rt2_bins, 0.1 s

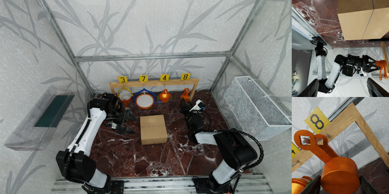R 454 -211 221, 99 0 15, 10 -76 -64, 58. L 260 129 260, -11 -76 -64, 99 -11 -4, 77. Camera -54 50 869, 65 1 -76, -2 -100 -3

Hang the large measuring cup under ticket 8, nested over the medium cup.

0 128 128 128 128 128 128 207 128 128 128 128 128 128 35
